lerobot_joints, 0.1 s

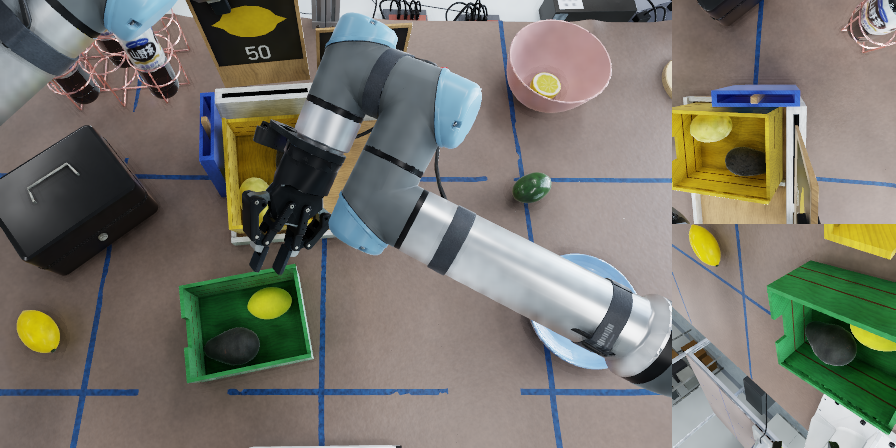R joints 39 -32 70 -103 174 25, 372 69 214, -76 40 -52, 5 -76 -65, 34. L joints -62 -151 -78 -78 -135 -140, 686 130 347, 2 -16 -99, 100 8 1, 5. Camera 229 -12 786, 33 -2 -95, -1 -100 2
{"right_j1.pos": 39.4, "right_j2.pos": -31.9, "right_j3.pos": 69.6, "right_j4.pos": -102.6, "right_j5.pos": 173.8, "right_j6.pos": 24.8, "right_grip.pos": 39, "left_j1.pos": -61.6, "left_j2.pos": -151.5, "left_j3.pos": -77.7, "left_j4.pos": -78.2, "left_j5.pos": -135.3, "left_j6.pos": -140.2, "left_grip.pos": 6}

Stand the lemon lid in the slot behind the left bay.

{"right_j1.pos": 34.1, "right_j2.pos": -26.5, "right_j3.pos": 76.0, "right_j4.pos": -106.5, "right_j5.pos": 142.5, "right_j6.pos": 1.2, "right_grip.pos": 40, "left_j1.pos": -61.6, "left_j2.pos": -151.5, "left_j3.pos": -77.7, "left_j4.pos": -78.2, "left_j5.pos": -135.3, "left_j6.pos": -140.2, "left_grip.pos": 0}
